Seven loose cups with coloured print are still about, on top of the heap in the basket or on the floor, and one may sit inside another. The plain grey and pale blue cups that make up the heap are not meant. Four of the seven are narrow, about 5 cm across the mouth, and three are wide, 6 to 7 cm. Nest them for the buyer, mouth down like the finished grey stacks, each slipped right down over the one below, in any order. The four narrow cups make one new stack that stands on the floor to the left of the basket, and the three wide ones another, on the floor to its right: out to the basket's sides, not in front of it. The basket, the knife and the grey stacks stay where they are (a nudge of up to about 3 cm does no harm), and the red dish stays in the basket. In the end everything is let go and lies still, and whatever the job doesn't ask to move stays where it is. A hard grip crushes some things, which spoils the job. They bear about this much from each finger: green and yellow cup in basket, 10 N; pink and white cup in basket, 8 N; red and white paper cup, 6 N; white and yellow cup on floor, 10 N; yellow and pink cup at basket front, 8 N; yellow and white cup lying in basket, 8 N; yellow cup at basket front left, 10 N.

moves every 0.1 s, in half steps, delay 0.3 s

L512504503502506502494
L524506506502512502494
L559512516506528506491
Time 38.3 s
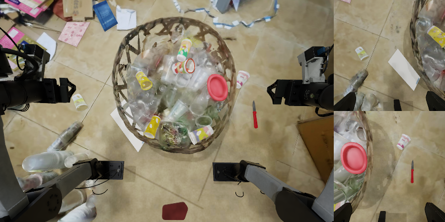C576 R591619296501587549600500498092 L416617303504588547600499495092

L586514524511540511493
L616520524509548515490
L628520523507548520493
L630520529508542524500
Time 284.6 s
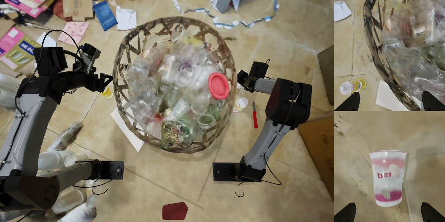C576 R613720352522585549580513442082 L439642327540574554586491449082

hold
R498510504502502496500
R496522506503502490500
R497546510503502482500
R498570502496504476500
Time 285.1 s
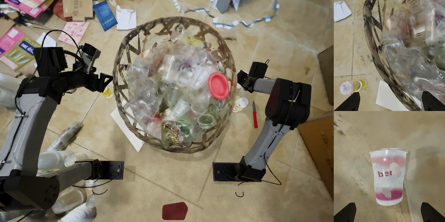C576 R613720352523584549580513441082 L439642327540574554586491449082

R502574496494504476500
R508548497495504480500
R515528507499504484500
R517518517501502488500
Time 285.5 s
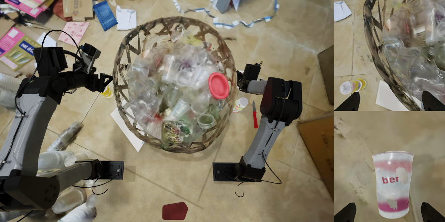C576 R611728354531580551580507441082 L439642327540574554586491449082

R515518519501500490500
R512516521501498492500
R510510523503498492500
R510506523503498492500
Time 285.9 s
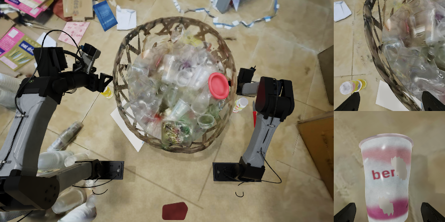C576 R613734353536579549579502439082 L439642327540574554586491449082

R510506521504498494480
R510508521504498494480
R508506522502496496490
R507502520
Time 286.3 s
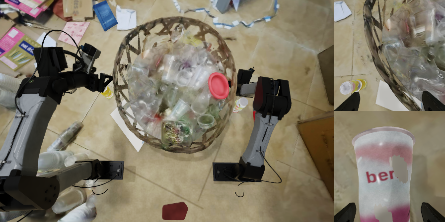C576 R614737354538578549579500439072 L439642327540574554586491449082

R507496520
R505496518
R505496516
R505498514
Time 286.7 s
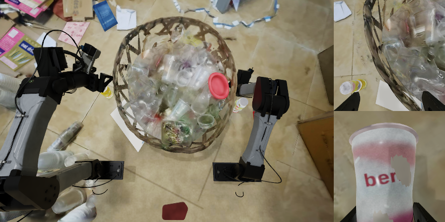C576 R614738355538578550579500439062 L439642327540574554586491449082

R505498514
R505498514
R505498514
R505498514
R505498510
R504500506
hold
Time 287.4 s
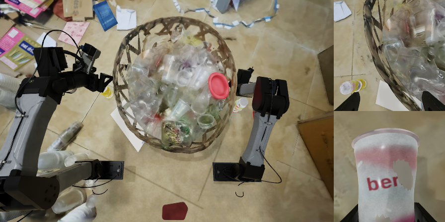C576 R614737356539577551580500440062 L439642327540574554586491449082

hold
hold
hold
hold
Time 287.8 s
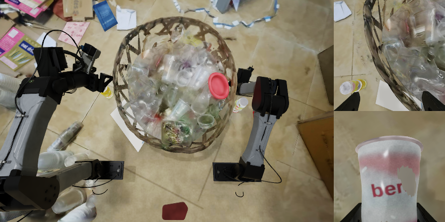C576 R614737357539577551580499440062 L439642327540574554586491449082

R502500500500502500494
R500500500500502500494
hold
hold
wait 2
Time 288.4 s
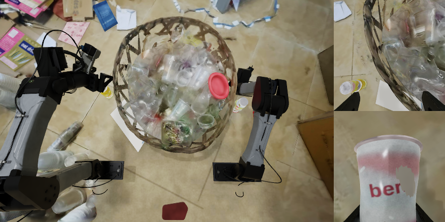C576 R614738357539577550580499440057 L439642327540574554586491449082

hold
hold
hold
hold
R500500500502500500505
R500500500502500500505
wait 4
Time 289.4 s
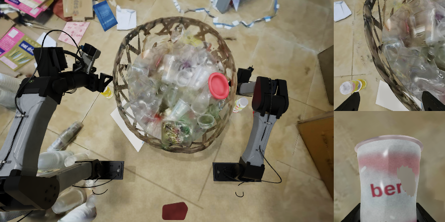C576 R614738357539577550580499440061 L439642327540574554586491449082

R500502496498500502493
R500504494498500502493
R498502496
R496504496
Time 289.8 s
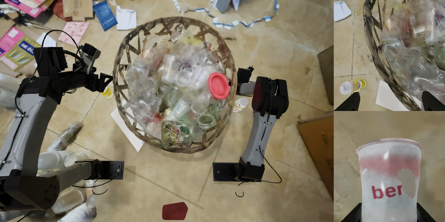C576 R615737357539576551580499440058 L439642327540574554586491449082

R496502496
R498502496
R498502496
R498502496
R496502496
R498502496
R498502496
R496502496
R496502496
R496502496
R498502496
R498502496
R498502496
R496502496
R496502496
R496502496
R496502496
R498502496
R498502496
R498502496
R498502496
R496502496
R496502496
R498502496
R498502496
R498502496
R496502496
R498496498
R498488498
R502462502
R504434506
R509400515
R514366531510498497500
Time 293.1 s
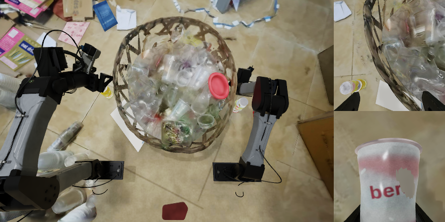C576 R614737356539578549580498440056 L439642327540574554586491449082

R519364541516500497500
R519382539516500495500
R514424529512498497500
R510450523510498497500
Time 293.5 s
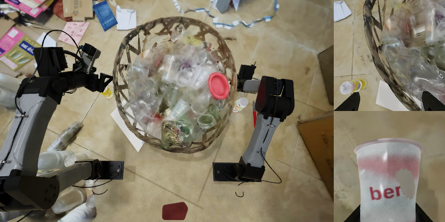C576 R615726356538580547580497440056 L439642327540574554586491449082

R510454525510498497500
R510454525512498495500
R510452527512498495500
R510452527512498495500
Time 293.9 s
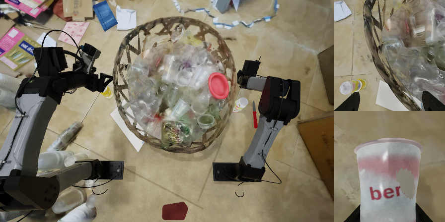C576 R615722356538580547580498440056 L439642327540574554586491449082

R510452527512498495500
R510452527512498495500
R510452527512498495500
R510456525512498497500
R508464524510500497500
R505478516506500498500
R503488512
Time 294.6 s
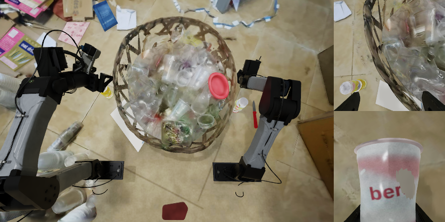C576 R616720357538579548580498440056 L439642327540574554586491449082

R503488510
R503488510
R501490510
R501488510
R503488510
R503490510
R503488510
R503488510
R503488510
R503488510
R503490510
R503490510
R501490508
R500492506
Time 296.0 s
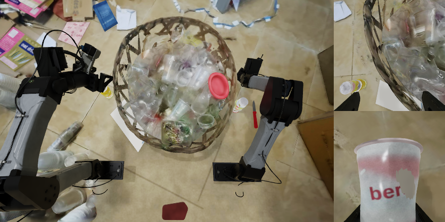C576 R616718358538578550580499440056 L439642327540574554586491449082

R500492506
R502488502502502506500
R502484498503504514500
R501470484502510534500
R498458474503516550500
R492442465505522568500
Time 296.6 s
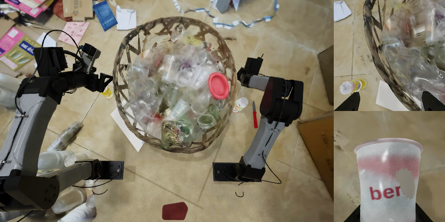C576 R616717358537579549580499440056 L439642327540574554586491449082

R483432457504528582500
R471428454500530588500
R465424456500532592500
R461422457498536592500
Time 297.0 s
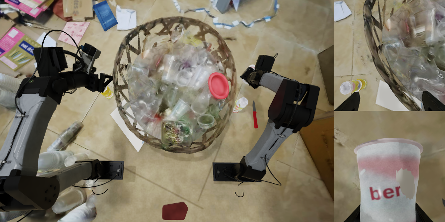C576 R617707348515590541568520429056 L439642327540574554586491449082

R461422455496538590500
R461426455492542589500
R461430455490544587500
R455440455486544583500
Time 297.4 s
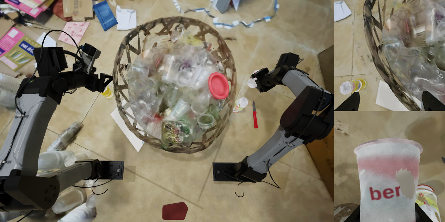C576 R615696338486593535542537417056 L439642327540574554586491449082

R451448455480544584500
R445450460476542582500
R445450466471542580500
R454468471468540580500
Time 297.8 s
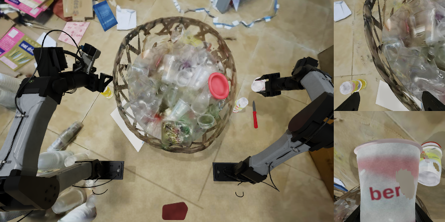C576 R609686326454583531501535406056 L439642327540574554586491449082

R462484477466540581500
R483530485473532566500
R493568488478524552500
R495566492484516535500
